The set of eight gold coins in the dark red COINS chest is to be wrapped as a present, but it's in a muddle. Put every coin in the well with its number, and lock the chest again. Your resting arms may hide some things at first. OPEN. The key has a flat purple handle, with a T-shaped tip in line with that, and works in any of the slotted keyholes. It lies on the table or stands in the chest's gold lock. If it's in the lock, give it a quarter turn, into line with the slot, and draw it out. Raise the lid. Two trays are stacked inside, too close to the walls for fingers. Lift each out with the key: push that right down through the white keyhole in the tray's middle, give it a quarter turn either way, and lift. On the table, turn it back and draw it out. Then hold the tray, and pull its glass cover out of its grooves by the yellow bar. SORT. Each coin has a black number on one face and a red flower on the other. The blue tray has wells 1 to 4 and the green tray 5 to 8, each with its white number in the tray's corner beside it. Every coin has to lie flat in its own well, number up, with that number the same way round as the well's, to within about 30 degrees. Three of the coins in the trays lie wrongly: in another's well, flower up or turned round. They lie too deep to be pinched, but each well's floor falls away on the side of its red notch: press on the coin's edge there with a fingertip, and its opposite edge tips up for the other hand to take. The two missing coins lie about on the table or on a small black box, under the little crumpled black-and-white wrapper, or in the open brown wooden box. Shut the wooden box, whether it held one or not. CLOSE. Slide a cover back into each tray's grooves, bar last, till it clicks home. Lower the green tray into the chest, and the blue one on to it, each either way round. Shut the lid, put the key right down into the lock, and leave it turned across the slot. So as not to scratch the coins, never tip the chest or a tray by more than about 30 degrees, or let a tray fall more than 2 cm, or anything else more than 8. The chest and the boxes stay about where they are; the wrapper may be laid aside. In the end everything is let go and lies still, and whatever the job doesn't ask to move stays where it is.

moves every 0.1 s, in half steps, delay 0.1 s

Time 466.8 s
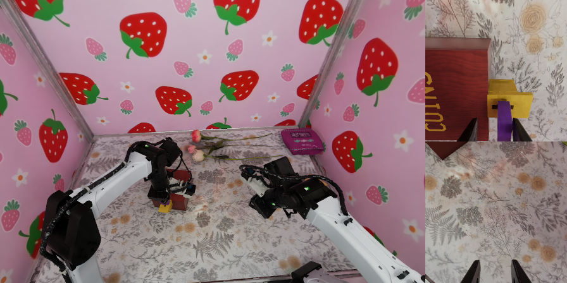C547 R539661328465587533571502571032 L461672338502600499486500401034

L440448439
L429442436
L432442443
L436448445
L455458458
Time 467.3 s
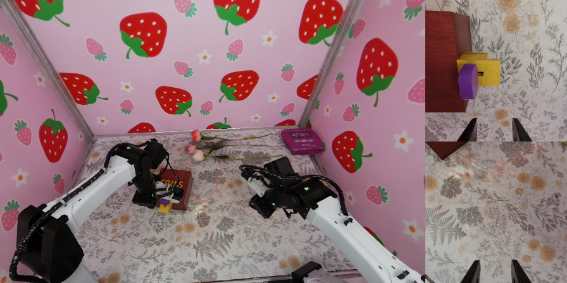C547 R539661328465587533571502571032 L450667329502600498487498401034

L463462465
L467466465
L465466465
L467464465
L470464470
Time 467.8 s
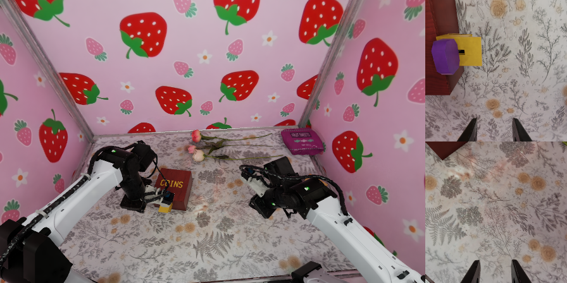C547 R539661328465587533571502571032 L445665325502600498487498401034

L474468472
L476470472
L476470472
L476470472
L480470474
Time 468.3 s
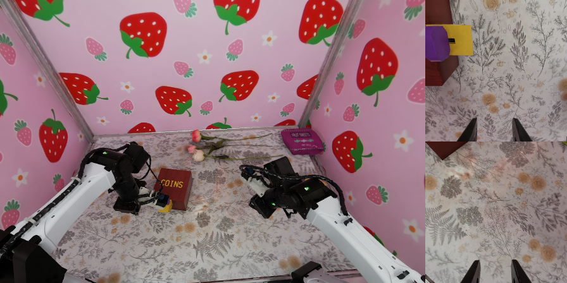C547 R539661328465587533571502571032 L442664323502600498486498401034

L486474479
L489476481
L489476483
L489476483
L489476483
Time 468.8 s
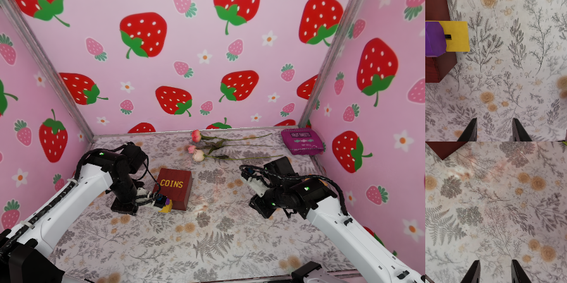C547 R539661328465587533571502571032 L441663322502600498486498401034

L491478485
L495486492
L498494498
hold
L500498504
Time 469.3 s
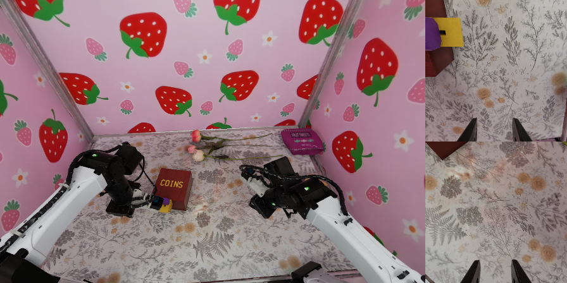C547 R539661328465587533571502571032 L440661320502600498485499401034

L502498506
L502498506
L502498506
L502498504
hold
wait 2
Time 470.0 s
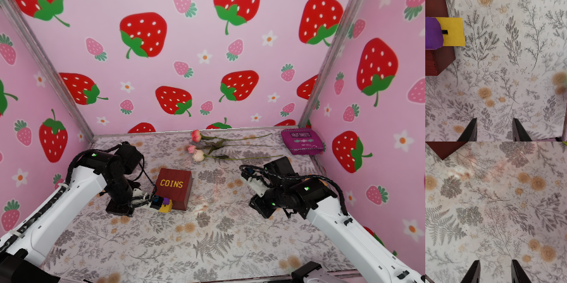C547 R539661328465587533571502571032 L440660320502600499486499401034

hold
hold
hold
hold
hold
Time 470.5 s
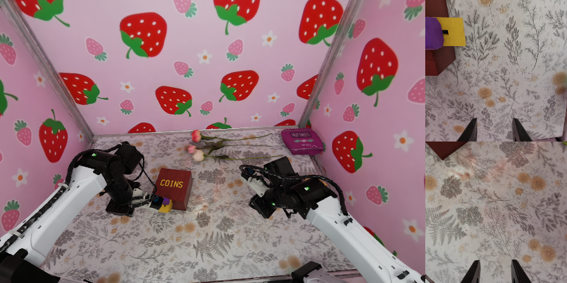C547 R539661328465587533571502571032 L440660320502600499486499401034

hold
hold
hold
hold
hold
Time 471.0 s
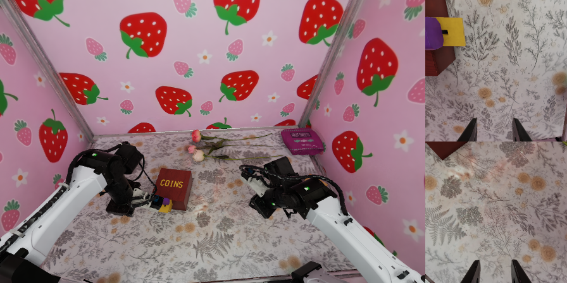C547 R539661328465587533571502571032 L440661320502600499486499401034

done
